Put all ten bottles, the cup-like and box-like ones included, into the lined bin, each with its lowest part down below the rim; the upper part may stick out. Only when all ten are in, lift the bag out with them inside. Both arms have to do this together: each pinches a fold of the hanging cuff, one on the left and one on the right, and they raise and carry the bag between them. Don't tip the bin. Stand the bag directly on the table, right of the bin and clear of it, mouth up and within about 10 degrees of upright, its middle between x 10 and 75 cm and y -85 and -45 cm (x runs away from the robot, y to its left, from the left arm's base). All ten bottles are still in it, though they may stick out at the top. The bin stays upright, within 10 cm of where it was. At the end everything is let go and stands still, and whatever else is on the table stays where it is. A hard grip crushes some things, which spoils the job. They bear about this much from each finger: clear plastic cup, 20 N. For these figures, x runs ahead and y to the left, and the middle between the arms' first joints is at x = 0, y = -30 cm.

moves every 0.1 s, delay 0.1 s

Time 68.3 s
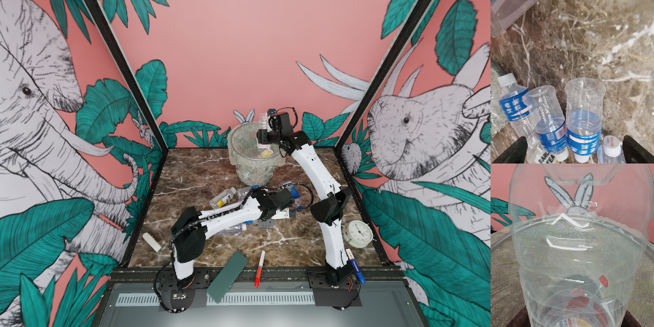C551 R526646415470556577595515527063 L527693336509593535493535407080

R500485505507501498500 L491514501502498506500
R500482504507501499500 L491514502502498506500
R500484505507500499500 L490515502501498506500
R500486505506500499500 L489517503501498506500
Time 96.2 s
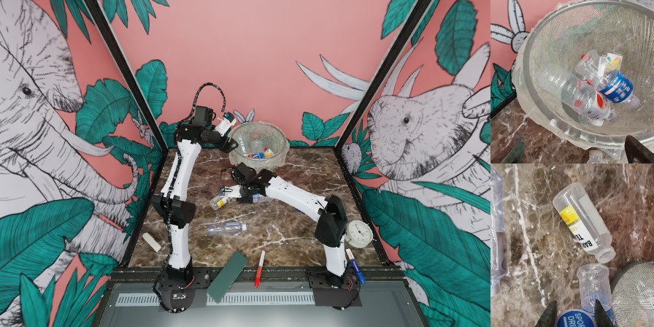C551 R496686355463590525495471596030 L486642399552566553570502429084

R514446504505508511500 L493509472496511504500
R515439505506509513500 L490514467494512505500
R513445505506507511500 L492509474496510504500
R512442506507508512500 L494509474496510504500
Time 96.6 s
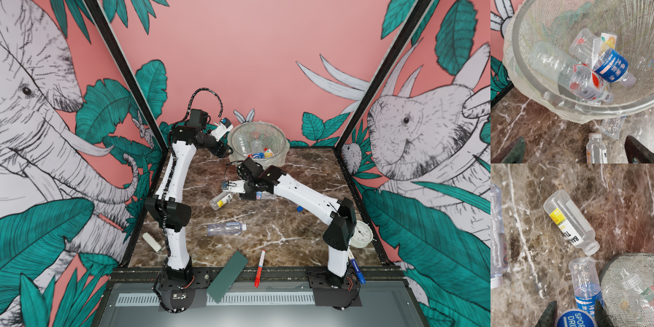C551 R499676355459586530502468595030 L482646393552571547565503424084

R512440508507508513500 L497513471495510504500
R514433509508509515500 L496518466494511505500
R513440508507508513500 L497512472495508504500
R513436508508508514500 L498510473496508504500
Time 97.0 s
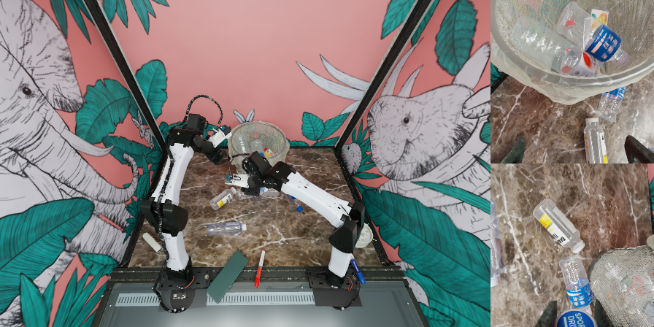C551 R502664358454581536511465593030 L479651386551576540559503419084

R513436509508508514500 L499512473496508505500
R515433511508509515500 L498519468494509506500
R514441508508508514500 L499514475495507505500
R514439509508508515500 L500515474495507506500
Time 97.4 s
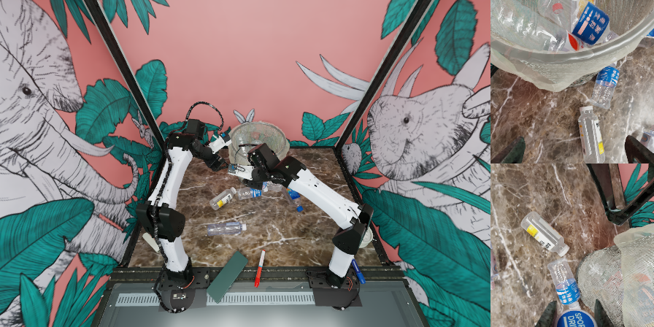C551 R503655360450576542519462591030 L478655381550579536555503416084

R514437510509508515500 L501516472495508506500
R515430515510509517500 L501520467494508508500
R514441511509508515500 L502514474496507506500
R514443512508508515500 L504513474496507506500
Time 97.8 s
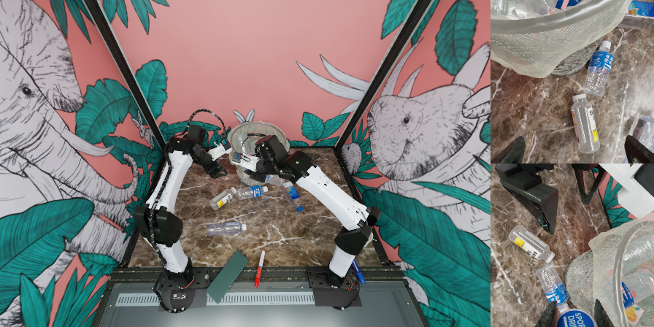C551 R506643364446569549528460587030 L478660374547583530550503414084

R513442514509508516500 L504515472496507507500
R513432520511509518500 L505519469495508508500
R511443516509507516500 L504514476496507506500
R508448520509507516500 L504513477497507507500
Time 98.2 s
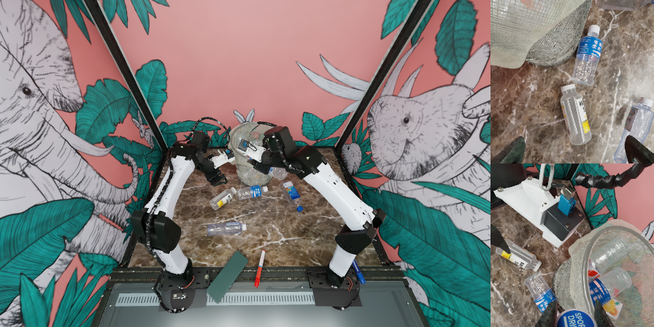C551 R509631368443560557538458582030 L479664367543587525545503411084

R506454524508506516500 L505516474496507508500
R505448529509507518500 L508519469495508509500
R505444534511508521500 L509519467495508509500
R504443534512507523500 L508520467495508510500
